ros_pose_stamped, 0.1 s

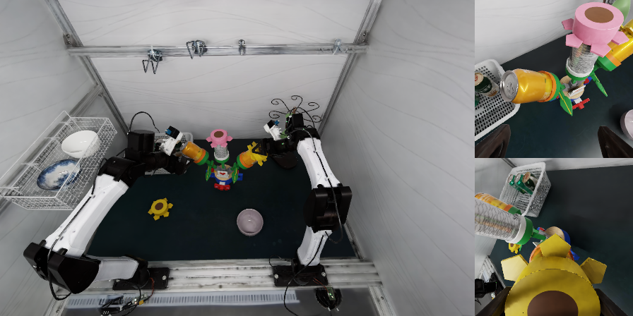R 421 -169 270, 32 71 -63, 39 -70 -60, 75. L 354 144 324, 66 -48 -58, -58 -81 1, 88. Camera -135 -60 882, 65 -1 -76, -2 -100 0
right_pose: {position: {x: 0.4212, y: -0.1687, z: 0.2697}, orientation: {x: -0.894, y: -0.124, z: -0.229, w: 0.366}}
right_gripper: {position: 0.0746}
left_pose: {position: {x: 0.3541, y: 0.1440, z: 0.3238}, orientation: {x: 0.846, y: -0.270, z: 0.438, w: 0.143}}
left_gripper: {position: 0.0878}

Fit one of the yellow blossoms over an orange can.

right_gripper: {position: 0.0886}
left_pose: {position: {x: 0.3542, y: 0.1440, z: 0.3236}, orientation: {x: 0.846, y: -0.269, z: 0.438, w: 0.143}}
left_gripper: {position: 0.0883}
